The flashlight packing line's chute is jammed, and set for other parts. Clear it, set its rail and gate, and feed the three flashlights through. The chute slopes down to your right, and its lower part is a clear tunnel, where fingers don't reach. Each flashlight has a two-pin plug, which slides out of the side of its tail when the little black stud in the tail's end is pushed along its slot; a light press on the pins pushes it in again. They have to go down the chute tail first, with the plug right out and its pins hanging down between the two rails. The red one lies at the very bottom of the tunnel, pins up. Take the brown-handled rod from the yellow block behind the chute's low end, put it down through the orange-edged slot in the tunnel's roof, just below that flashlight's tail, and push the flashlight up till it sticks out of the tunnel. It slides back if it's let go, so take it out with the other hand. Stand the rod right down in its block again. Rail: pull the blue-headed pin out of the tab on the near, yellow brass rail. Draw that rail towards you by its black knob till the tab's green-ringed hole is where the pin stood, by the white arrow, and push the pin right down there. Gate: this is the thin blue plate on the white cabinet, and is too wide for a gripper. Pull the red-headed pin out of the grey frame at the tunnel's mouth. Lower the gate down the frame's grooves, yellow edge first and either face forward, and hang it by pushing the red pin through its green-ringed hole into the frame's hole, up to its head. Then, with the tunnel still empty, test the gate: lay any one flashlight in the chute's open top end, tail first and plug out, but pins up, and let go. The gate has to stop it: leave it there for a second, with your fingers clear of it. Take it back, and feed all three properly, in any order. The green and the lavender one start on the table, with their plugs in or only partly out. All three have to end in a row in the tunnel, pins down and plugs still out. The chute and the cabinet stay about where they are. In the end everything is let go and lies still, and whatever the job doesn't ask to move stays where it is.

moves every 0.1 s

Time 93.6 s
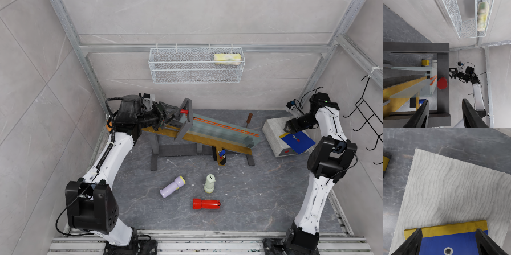C551 R628690410484591538591499541068 L486639390577530556535406501044

R492485491500498507500
R492491490500498507500
R492491492500498505500
R496491495501499503500
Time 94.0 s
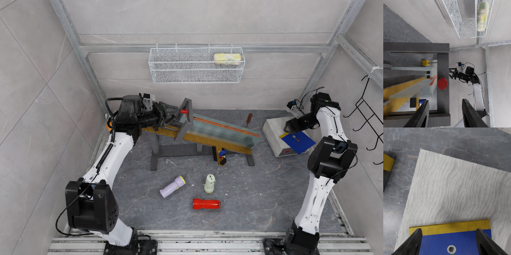C551 R627690409481591537591502541068 L486639390577530556535406501044

R498489499502499501500
R500490501502500499500
R500490502
R500490502
R500489501
R500490501
R500490501
R500490501
R500489501
R500490501
R500490501
R500490501
R500490501
R500490501
R500490501
R500491501
R499492500
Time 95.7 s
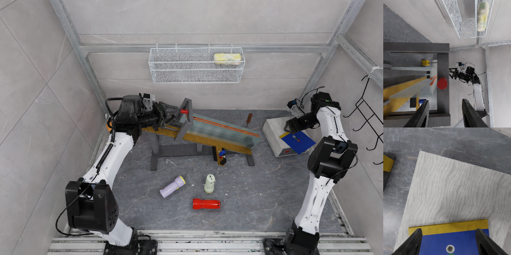C551 R627689410482591537591501541068 L486639390577530556535406501044

R499492500
R499493499
R499493499
R499493499
R499493499
R499493499
R499493499
R499493499
R499493499
R499493499
R496491495504504504467
R493488491507508508467
